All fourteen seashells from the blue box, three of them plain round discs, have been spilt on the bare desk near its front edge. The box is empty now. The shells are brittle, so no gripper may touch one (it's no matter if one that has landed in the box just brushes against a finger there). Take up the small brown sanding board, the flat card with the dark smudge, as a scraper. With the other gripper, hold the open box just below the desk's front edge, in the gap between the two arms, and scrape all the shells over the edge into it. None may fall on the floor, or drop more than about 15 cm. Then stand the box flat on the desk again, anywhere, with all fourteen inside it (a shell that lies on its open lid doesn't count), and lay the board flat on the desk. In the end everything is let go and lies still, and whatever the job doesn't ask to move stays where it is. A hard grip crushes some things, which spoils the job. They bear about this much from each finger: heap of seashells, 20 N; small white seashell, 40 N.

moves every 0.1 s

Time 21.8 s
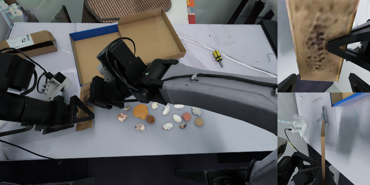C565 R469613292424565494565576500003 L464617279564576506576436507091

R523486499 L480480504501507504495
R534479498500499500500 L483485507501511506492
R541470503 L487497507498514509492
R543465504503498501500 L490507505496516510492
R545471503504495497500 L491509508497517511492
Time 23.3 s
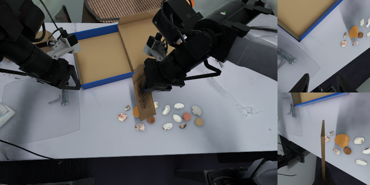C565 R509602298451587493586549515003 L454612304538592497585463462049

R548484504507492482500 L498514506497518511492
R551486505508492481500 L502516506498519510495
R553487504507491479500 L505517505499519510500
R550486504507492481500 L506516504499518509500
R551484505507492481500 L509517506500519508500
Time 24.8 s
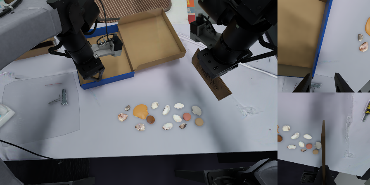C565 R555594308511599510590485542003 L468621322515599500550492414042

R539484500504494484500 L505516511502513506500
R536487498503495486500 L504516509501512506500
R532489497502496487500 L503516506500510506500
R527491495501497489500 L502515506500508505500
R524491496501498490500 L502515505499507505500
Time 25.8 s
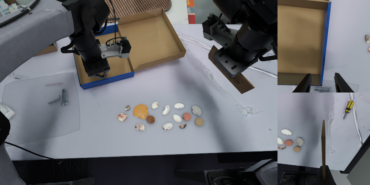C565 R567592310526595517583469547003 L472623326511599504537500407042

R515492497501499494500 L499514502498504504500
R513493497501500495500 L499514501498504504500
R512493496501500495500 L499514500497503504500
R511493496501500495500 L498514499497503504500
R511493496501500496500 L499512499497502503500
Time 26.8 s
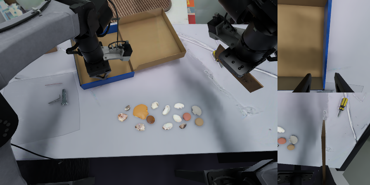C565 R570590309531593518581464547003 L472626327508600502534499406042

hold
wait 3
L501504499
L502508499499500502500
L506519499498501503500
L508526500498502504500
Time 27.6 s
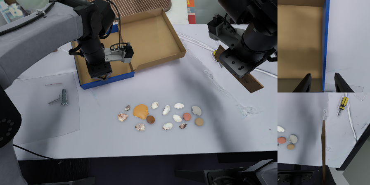C565 R570590309531593518581464547003 L472627327507600501533499405042

L507524502499501504500
L506520504501500503500
L504516506502500502500
L504515506
L503516505501499502500
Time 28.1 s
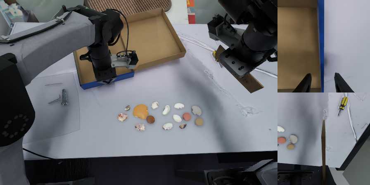C565 R570590309531593518581464547003 L475635327503600499529498404042

L503516504
L502513503
L502511504501499501500
L502511504
L503513503501499502500
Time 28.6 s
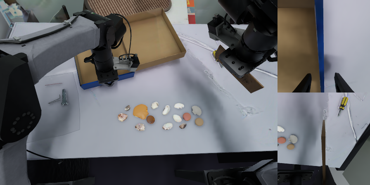C565 R570590309531593518581464547003 L476639327501600498528498404042

L502511503
L502507503
L501504504
L500503504502498500500
L500503504502497500500
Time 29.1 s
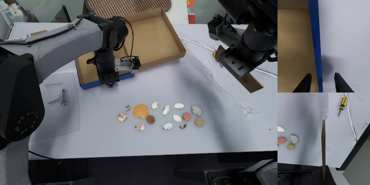C565 R570590309531593518581464547003 L477640327499600498527498404042

L500503504502497500500
L500503503
L499503501
L499503499
L498503498
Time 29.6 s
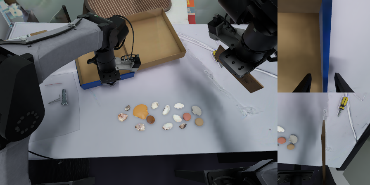C565 R570590309531593518581464547003 L477640328500600500529500404042

L498503497
L498503497
L498502497
L499501498
hold
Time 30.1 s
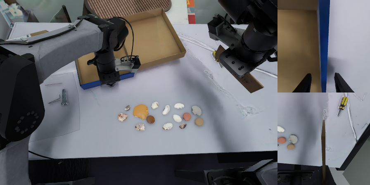C565 R570590309531593518581464547003 L476641328499600499530500404042

hold
L500499500500501500460
L500499500500501499460
L500500500500501499482
L501500497498501499494
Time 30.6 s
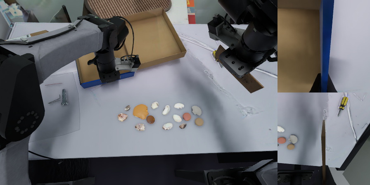C565 R570590309531593518581464547003 L476641329499600502530502405007

L501500495497501499494
L501500495497501499494
L499495493497502499494
L498489490497503499494
L496478485497506499494
L494466479497509499494
L493461477497510499494
L492460477497509499494
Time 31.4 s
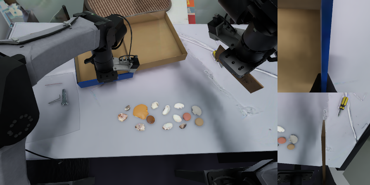C565 R570590309531593518581464547003 L475637326498600499525500403007

L495468483498506499495
L497475490501503499495
L499479495502502498495
L499480496503501498495
L499480497503501498495
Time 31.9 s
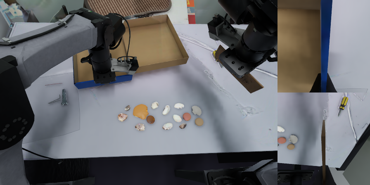C565 R570590309531593518581464547003 L474635323498600497522497403007

L499480497503501498495
L500481500503501498495
L502485504504500499495
L502491507504500499495
L502495507504500499495
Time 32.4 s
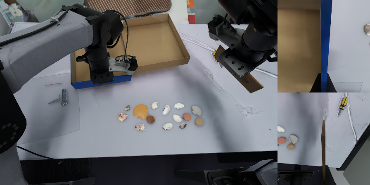C565 R570590309531593518581464547003 L473631321499600496521496402007

L502497507503500499495
L502497507503500499495
L502497507503500499495
L503497507503500499495
L502497507503500499495
L502498506
L501499504
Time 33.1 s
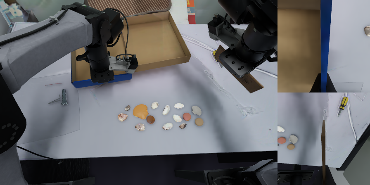C565 R570590309531593518581464547003 L474630322500600497521497402007

L501500503
L500500502
hold
hold
hold
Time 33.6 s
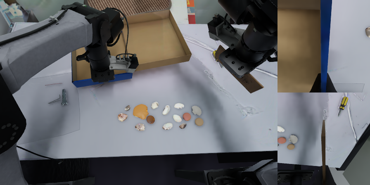C565 R570590309531593518581464547003 L474630322500600499521499402007

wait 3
L498500495500502501495
L496500491500505501495
L491500479500511501495
L487502467499516501495
L484504458498521502495
L485504457498524501495
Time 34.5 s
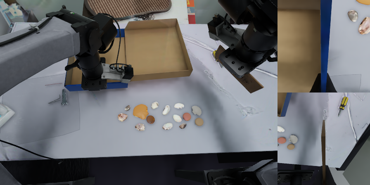C565 R570590309531593518581464547003 L470627313500600499506499400007

L490506470499519501495
L490506470499520501495
L489507466499522501495
L489509469498518501495
L488506465497520501495
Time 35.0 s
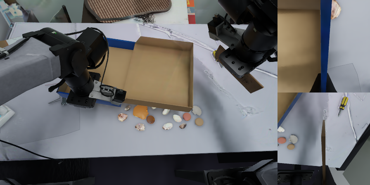C565 R570590309531593518581464547003 L466626302501600502482502402007

L487506464497522501495
L489509467496518502495
L488508463496520502495
L487508461496521502495
L487509465495517503495
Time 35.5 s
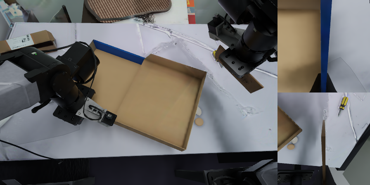C565 R570590309531593518581464547003 L463625291501600503459504409007

L486507462495519503495
L485508459495521503495
L485511461494518503495
L488509458493520503495
L491509454493521504495
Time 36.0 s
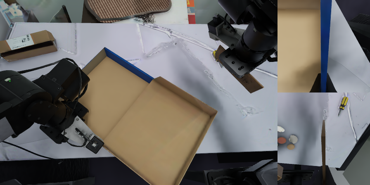C565 R570590309531593518581464547003 L461624280503600507439507421007

L492510458492517505495
L497510454491517505495
L502511453492517505495
L502512454491515506495
L503511452491515506495
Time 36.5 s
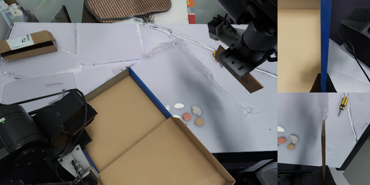C565 R570590309531593518581464547003 L465623267505600507421508439007

L505511453492514507495
L504512455492511507495
L505512453493512507495
L504512454493510508495
L502512458494509508495
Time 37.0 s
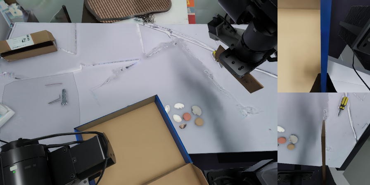C565 R570590309531593518581464547003 L475623251506600505407508463007

L505514459495510508495
L507516461496510509495
L507517466497508509495
L513520468499509509495
L519520471501509507495
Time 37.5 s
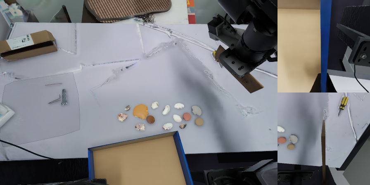C565 R570590309531593518581464547003 L479626237502600502402503481007

L521518477502508505495
R499506497500502501500 L522524480503507503495
R499512495500504501500 L521532484505506502495
R498524489500509501500 L514544491506503503495
R495529486502513502500 L507552496507501504495
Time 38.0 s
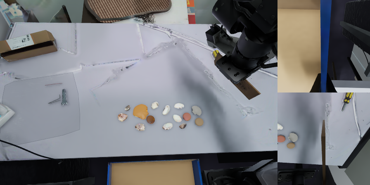C565 R571597306534593512583465544003 L489635228502600507400503498007

R494525488504513503500 L498549502506497504495
R492524488506515504500 L496549505506497504495
R491525488507516505500 L496550504506497503495
R491527486506516504500 L495550504506497504495
R490530487506516504500 L493551506507497504495
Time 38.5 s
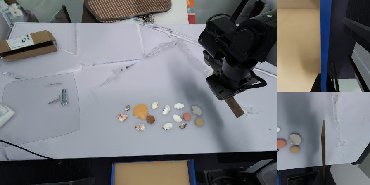C565 R570610299535594504589465529003 L490650229501599513400501498007

R489531488506516504500 L493548508506497503495
R490527491506514504500 L492542509506497503495
R490524495506511504500 L490534514505497503495
R490521499506508504500 L490527518504497503495
R490519500505506503500 L487523519503497504495
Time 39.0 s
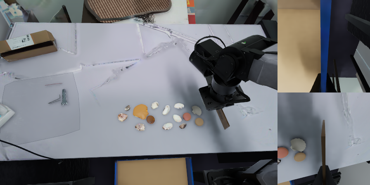C565 R569622295534594501593466514003 L492660232504598518400504497007

R491512501504504502500 L485520516503498506495
R492511502503502502500 L482518515502499507495
R493511501 L481516515502499507495
R494513500 L479515516502499508495
R494512500 L479514515502499508495
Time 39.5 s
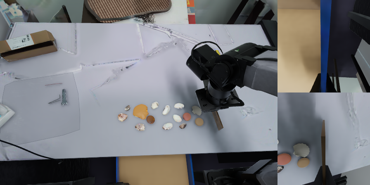C565 R567626295532595503594468511003 L492661237505598519400506496007

R494511500 L479514513501500508495
R495508500 L478514510501500508495
R495508499 L479513510501500508495
R496509499 L479513509501500508495
R496509499 L480513508500500508495
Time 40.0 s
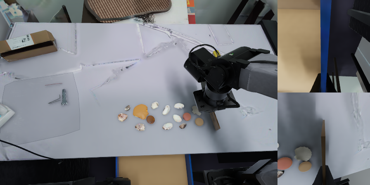C565 R566629295532595504594468510003 L492662240504598520400505496007

R496506499 L479513506500499508495
R496504499 L479513503500500508495
R496503499 L479513502500499508495
R496503499 L479513501500499508495
R496503499 L479513501500499508495
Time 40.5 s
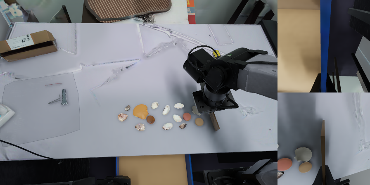C565 R566630295532595504594468511003 L491662241504598520400505497007

R497503499 L481512501500499507495
R498503500 L486508501500499505495
R499502500 L494503501
R499502500
R499502500
R499502500
R499502499
R500502499
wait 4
R497502499
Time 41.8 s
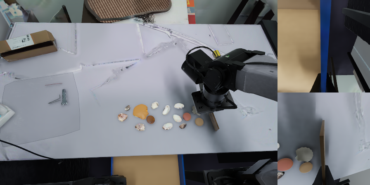C565 R566630295533594504594467511003 L487665241499598520400499496007

R494502498
R487503498
R479504498
R470504497
R461504495498501505500
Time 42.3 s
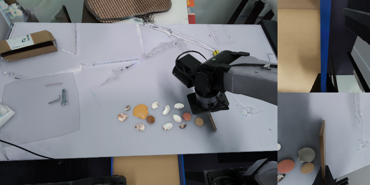C565 R563630294540591506591460513003 L487665241499598520400499496007

R452503495498502507500
R447502495499502509500
R445502495499502510500
R446502495499501511500
R449502494498495510500
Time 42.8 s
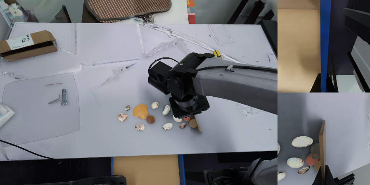C565 R549631292541591507590458515003 L487665241499598520400499496007

R453502493498489510500
R455502491498482510500
R456502491497478510500
R457502491497474509500
R457502491496472510500
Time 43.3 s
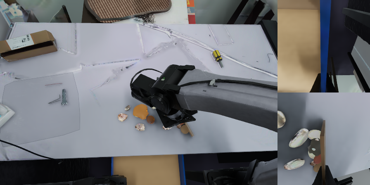C565 R540631287539591514584458535003 L487665241499598520400500496007

R458502490496470510500
R459502489496469511500
R460502487496469511500
R461501485495468512500
R461501482494468512500
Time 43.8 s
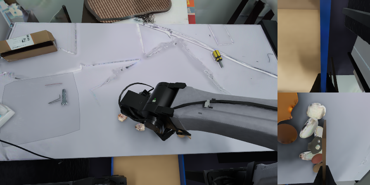C565 R534631282534591524567459562003 L487665241499598520400500496007

R463501480493468512500
R465501478492467512500
R467501476492467512500
R470501474491467511500
R471501473490467510500
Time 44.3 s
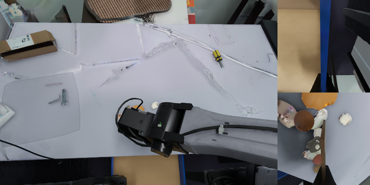C565 R529630276522593531543463582003 L487665241499598520400500496007

R475501471490467509500
R478501470489467508500
R481501467489467507500
R483501466489468506500
R486501462488473506500
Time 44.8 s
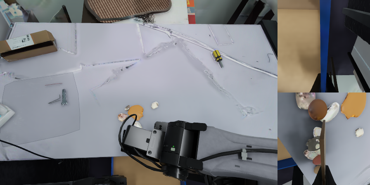C565 R527630269510594532514467593003 L487665241499598520400500496007

R489501461488479505500
R491501466488485504500
R494501469489490503500
R497501471489493503500
R498501471489495503500
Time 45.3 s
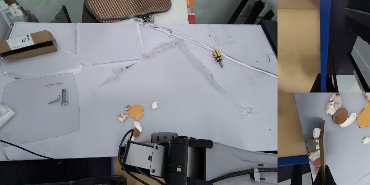C565 R525630263504595530503470595003 L487665241499598520400500496007

R500501472489496502500
R501501473489497502500
R502501476490498501500
R503501476490498501500
R503501476490498501500
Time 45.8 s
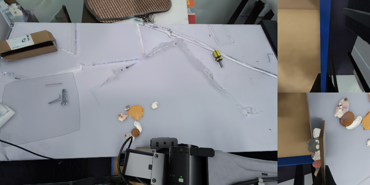C565 R524630259502596528501472596003 L487665241499598520400500496007

R503501476490498501500
R504501479490498500500
R504501481490498500500
R504501483490498500500
R504501483490498500500
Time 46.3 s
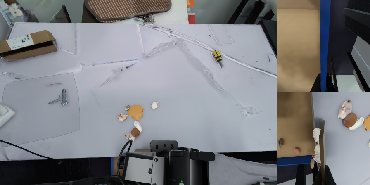C565 R523630258501596528501472596003 L487665241499598520400499496007

R504501483491498500500
R505501483491498500500
R504501483491498500500
R504501484491499500500
R504501485491499500500
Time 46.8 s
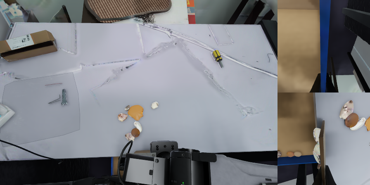C565 R523630257500597526501474597003 L487665241498598520400499496007

R504501487492499500500
R504501490494499499500
R504501493496499498500
R504502496497499498500
R504502496497499498500
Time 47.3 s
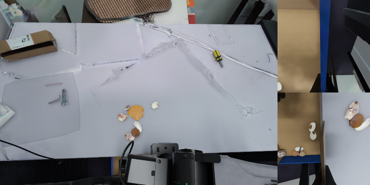C565 R523630255499598522501478598003 L487665241498598520400499496007

R504502496497499498500
R504502496497499498500
R504502496497499498500
R504502496497499498500
R504502496498499498500
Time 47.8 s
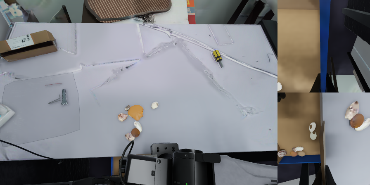C565 R523630255499598522501478598003 L487665241498598520400499496007

R504501496498499498500
R504502496498499498500
R504501496498499498500
R504494496498499498500
R504487496498499498500
R503473502
R499457516503501499500
R494457522507502502500
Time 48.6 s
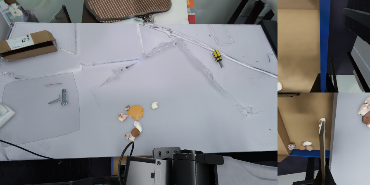C565 R524626250502599512499488599003 L487665241498598520400499496007

R491463537510503502500 L499500500
R494472549511503500500 L497500500
R492475555512503500500 L497501500
R488481559513503499500 L493500499
R488486560513502498500 L490501499
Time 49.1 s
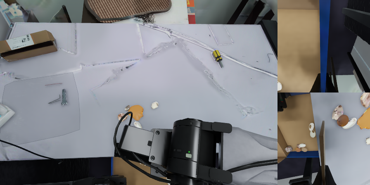C565 R522620259500599512507488599003 L487665241498598520400499496007

R488488564514502497500 L487501499
R491487555514501498500 L489500499
R489486557515501499500 L490498499
R488486561516501499500 L491497499
R485486570517503499500 L488496499500500497495
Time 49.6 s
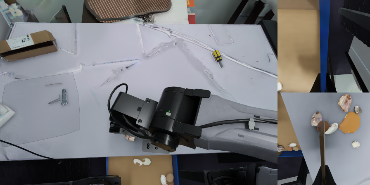C565 R518621273503599513512487598003 L481666241495598520400496496007

R489486562516502498500 L491497499500500497495
R490486562516502498500 L493497499500500497495
R489485564517502498500 L493497499500500497495
R488486572517504498500 L491497499500500497495
R493487563516503497500 L494497499500500496495
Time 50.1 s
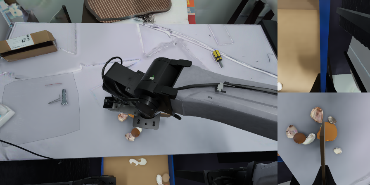C565 R513621286503599516516484597003 L478665241495598520400496496007

R494490562516503497500 L495498499500500496495
R494492563516503496500 L497498499500500496495
R493493564516503496500 L498498499500500497495
R496504559516503496500 L499498499500500497495
R500514550516502496500 L500498499500500497495
